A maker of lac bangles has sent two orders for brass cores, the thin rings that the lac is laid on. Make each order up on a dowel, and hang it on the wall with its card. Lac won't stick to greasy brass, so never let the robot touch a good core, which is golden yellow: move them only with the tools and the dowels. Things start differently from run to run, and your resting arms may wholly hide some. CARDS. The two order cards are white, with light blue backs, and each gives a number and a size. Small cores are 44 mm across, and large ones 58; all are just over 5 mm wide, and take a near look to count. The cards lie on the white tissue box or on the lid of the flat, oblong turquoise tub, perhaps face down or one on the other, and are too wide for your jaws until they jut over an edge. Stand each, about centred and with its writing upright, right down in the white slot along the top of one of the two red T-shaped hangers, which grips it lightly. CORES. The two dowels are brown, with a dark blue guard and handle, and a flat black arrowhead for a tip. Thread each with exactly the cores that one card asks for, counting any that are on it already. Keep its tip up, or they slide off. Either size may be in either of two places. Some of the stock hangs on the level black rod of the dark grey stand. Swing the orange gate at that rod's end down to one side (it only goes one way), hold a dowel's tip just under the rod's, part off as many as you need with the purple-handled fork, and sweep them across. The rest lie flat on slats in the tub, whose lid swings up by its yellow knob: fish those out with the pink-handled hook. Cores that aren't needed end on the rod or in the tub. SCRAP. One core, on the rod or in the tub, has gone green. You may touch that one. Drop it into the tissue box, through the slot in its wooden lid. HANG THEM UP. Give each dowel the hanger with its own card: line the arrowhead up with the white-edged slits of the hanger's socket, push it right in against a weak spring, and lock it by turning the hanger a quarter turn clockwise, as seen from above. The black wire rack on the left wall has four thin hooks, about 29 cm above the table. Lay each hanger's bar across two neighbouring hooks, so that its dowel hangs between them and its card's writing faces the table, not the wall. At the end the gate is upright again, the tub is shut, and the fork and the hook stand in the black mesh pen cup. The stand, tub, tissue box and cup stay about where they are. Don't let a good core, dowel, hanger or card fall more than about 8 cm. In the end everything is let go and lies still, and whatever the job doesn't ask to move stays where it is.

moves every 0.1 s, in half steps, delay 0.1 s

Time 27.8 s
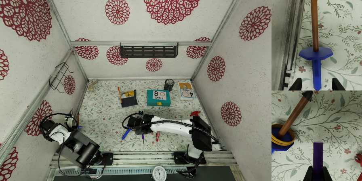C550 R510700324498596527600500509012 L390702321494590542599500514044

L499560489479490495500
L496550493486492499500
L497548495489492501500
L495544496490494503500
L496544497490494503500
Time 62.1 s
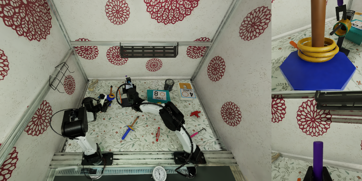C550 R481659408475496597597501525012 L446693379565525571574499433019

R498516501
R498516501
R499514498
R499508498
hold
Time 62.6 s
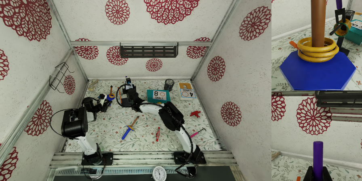C550 R481662408475497597597500525012 L446693379565525571574499433019

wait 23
R500498500
R500500500
R501504497
R501510497
R502514495
R502520495498500501490
R503522496
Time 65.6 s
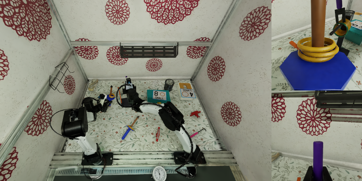C550 R481661407475495597597501525012 L446693379565525571574499433019

R503524496
R503524496
R503524496
R501524497
R501522497
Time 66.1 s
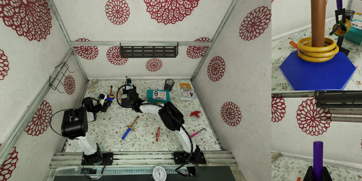C550 R481661407475495597597501525012 L446693379565525571574499433019

R501518497
R502514499
R499510498
R500506500
hold
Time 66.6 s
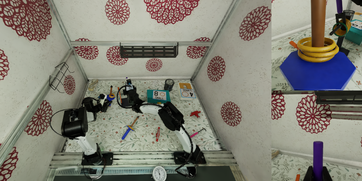C550 R482664407475497597597500525012 L446693379565525571574499433019

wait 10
R499500498
R499502498
R497506495
R498512492
R494514492
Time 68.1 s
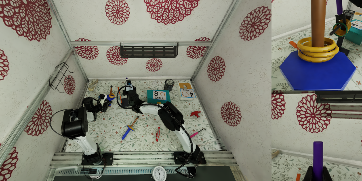C550 R481664406475497597597501525012 L446693379565525571574499433019

R492514493
R486508494
R481504494
R475500495
R468498494
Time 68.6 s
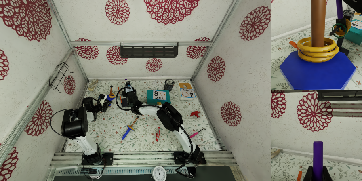C550 R480666405476496597597501524012 L446693379565525571574499433019

R473498496
R477498499
R480498501
R475496500
R479496500
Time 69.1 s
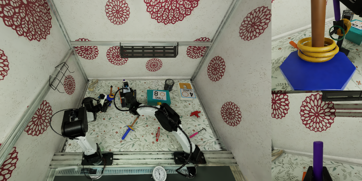C550 R476666404476496597597502525012 L446693379565525571574499433019

R482496500
R483494502
R483494502
R485494501
R489494501
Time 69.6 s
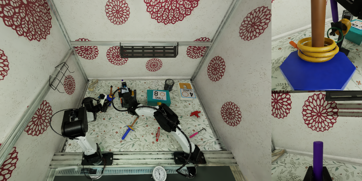C550 R473666403475496597597502525012 L446693379565525571574499433019

R493494504
R496494505
R496494505
R497494504
R499496503
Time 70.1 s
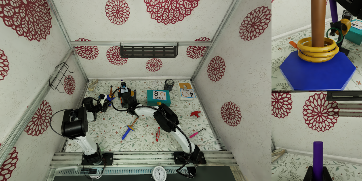C550 R472666403475497597597501525012 L446693379565525571574499433019

hold
hold
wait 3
R501496502 L491500500
R501494502 L482500500501502502490
R502490504 L463500499501506502490
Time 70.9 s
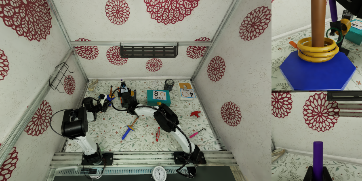C550 R472666403475497597597501525012 L446693379566525571574499432019

R503486505 L444498500501508502490
R503482505 L446498504503508501490
R501476506 L464504501500508500490
R504472507 L490516494495510498490
R505468509 L502520495492508497490
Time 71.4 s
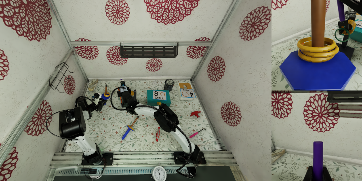C550 R471664404475497597597501525012 L437691380566524571573503432019

R506464511 L501518497494506497490
R508456511 L498516501494504497490
R508442516 L496514502496502497490
R508430519 L496514502
R519430510496496497490 L496512502
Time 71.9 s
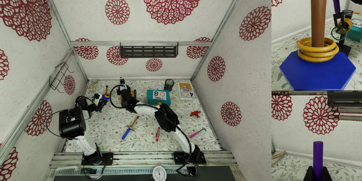C550 R471660405476498597597500524012 L437692379568524569571501430019

R531438499491494496490 L498506501
R554468478481490490490
R571478458477488490490
R579486449475488491490
R578494446474488493490
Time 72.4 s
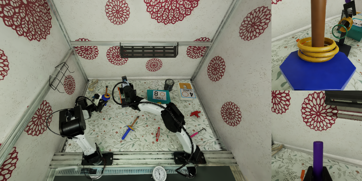C550 R478658404473509596596494527012 L437693379568524569571500430019

R576506446471486493490
R576520446469486492490
R556512461478490496490
R555514459478490496490
R557520454477490494490
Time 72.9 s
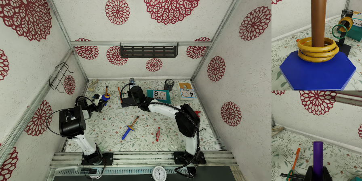C550 R490662395469527591593491535012 L437693379568524569571500430019

R572528444471488493490
R559510458479492495490
R559508458478492498490
R561518452478490496490
R573536441470490491490
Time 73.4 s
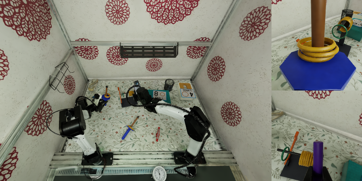C550 R500668388466542584591490541012 L437693379568524569571500430019

R561524452477492494490
R557522454477490494490
R559530449477490494490
R571540442472488490490
R560530450477490492490
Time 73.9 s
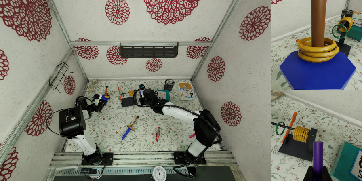C550 R512677380467559574588491547012 L437693379568524569571500430019

R557528450477490492490
R559534444477488490490
R569546439473486487490
R559534449479488491490
R556536448479488491490
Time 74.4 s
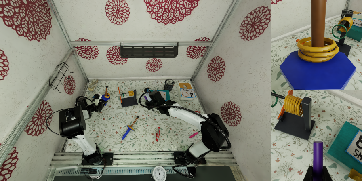C550 R522683374468570564585492551012 L437693379568524569571500430019

R556540443477488490490
R567546438473486487490
R555536446477488492490
R554538444477488492490
R557542441477486490490
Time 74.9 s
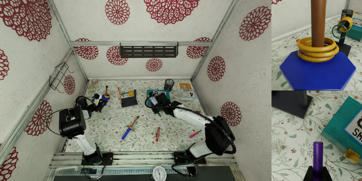C550 R533691367471580552583493556012 L437693379568524569571500430019

R566550436473486487490
R554540444477488492490
R551542442477488492490
R553546438477486492490
R562552433474486489490
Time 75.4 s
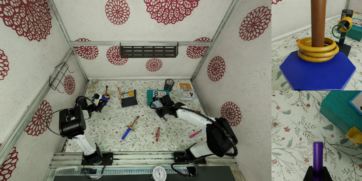C550 R543700360475588540579495561012 L437693379568524569571500430019

R552542443477488492490
R545542444478488493490
R540544447479488495490
R542550446478488493490
R535542450481490494490
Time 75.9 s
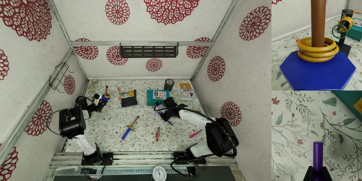C550 R552708353480594528576497565012 L437693379568524569571500430019

R521542459485492497490
R513542464487494500490
R511544469489496501490
R508534476492496502490
R504526482495498503490
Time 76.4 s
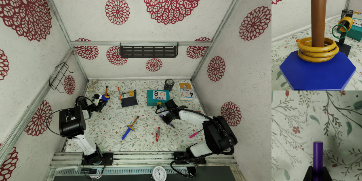C550 R556715350482596522574498567012 L437693379568524569571500430019

R501524486
R502526483496498505490
R505528479495498503490
R505524479495498503490
R504518482495498503490
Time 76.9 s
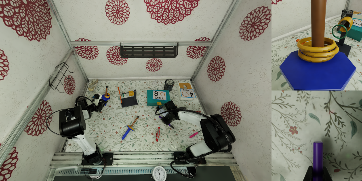C550 R556718350482596522574498567012 L437693379568524569571500430019

R504516482495500503490
R503514480495500503490
R504512478495500503490
R506512477493500504490
R506510477493500504490
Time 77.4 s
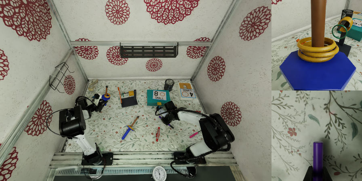C550 R555719350482596523574498568012 L437693379568524569571500430019

R504510478492500502490
R503508480494500501490
R501502488
R502500490
R502498495
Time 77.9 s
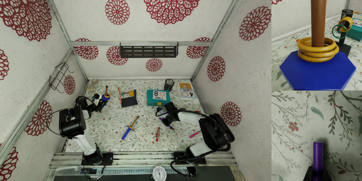C550 R556721348481596520574500568012 L437693379568524569571500430019

R501496497
R500496500
R501496502
hold
hold
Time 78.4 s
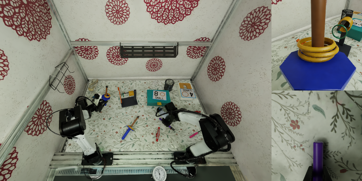C550 R556721347481596519574501568012 L437693379568524569571500430019

hold
R501498502501500502518
R501498502501500502518
R499498503501500502515
hold
hold
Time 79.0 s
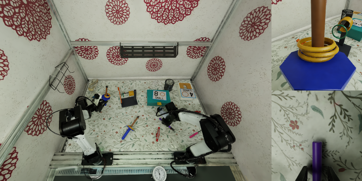C550 R556720347481596520574501567029 L437693379568524569571500430019

hold
R499490498
R501478497
R506450495
R508424494
R507418496
R505428493
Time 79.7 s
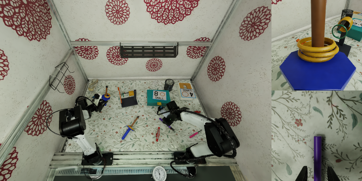C550 R557713347480596521574501567029 L437693379568524569571500430019

R507462487494498497500
R508486485493498495500
R487490498499502498500
R468486512505504502500
R443478530514510506500
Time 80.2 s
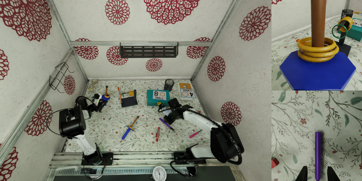C550 R557707345480596520574501567029 L437693379568524569571500430019

R424472545521516509500
R415470554526522511500
R438476551521520509500
R438476553521522509500
R432474556523524510500
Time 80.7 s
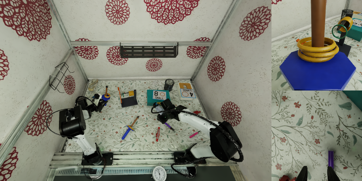C550 R544703349475593529576500565029 L437693379568524569571500430019

R417472562528526510500
R430474551523522510500
R432472556524524512500
R430468560527524513500
R415466563530526514500
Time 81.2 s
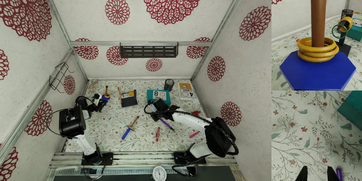C550 R530700355474587541582498557029 L437693379568524569571500430019

R429470553526522511500
R430468555527524513500
R429466558527524513500
R416464560530526514500
R430468551525522514500
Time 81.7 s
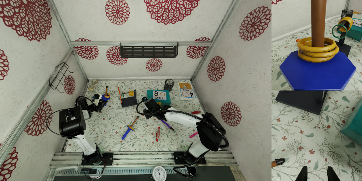C550 R517697361473581552586496551029 L437693379568524569571500430019

R431468550526522516500
R430468552528524515500
R415464558531526515500
R428468547525522514500
R430466548526522516496
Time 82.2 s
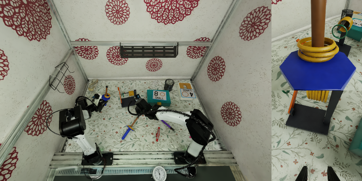C550 R503694367472573563590496544029 L437693379568524569571500430019

R431466550528524515500
R418464555531526515500
R430472544525522514500
R439472539525522514500
R452474537523522513500
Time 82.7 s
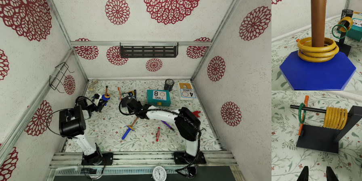C550 R489690373474563573593497536026 L437693379568524569571500430019

R450474538523520513500
R453478531520518512500
R459482526519516510500
R467484524516516509500
R473486521514514509500
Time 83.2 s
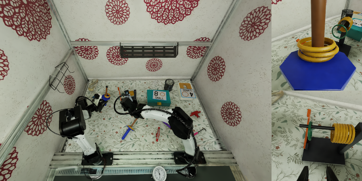C550 R482687378476556579595498531026 L437693379568524569571500430019

R475488518514514509500
R477490517513512507500
R474492516513512507500
R474492516513512507500
R478494514511512508500
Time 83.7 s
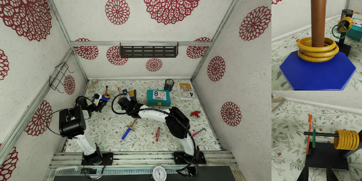C550 R478686380477553582596499528026 L437693379568524569571500430019

R485494510510510506500
R489496508508510507500
R491496509507508505500
R489496510507508505500
R489496508507508505500
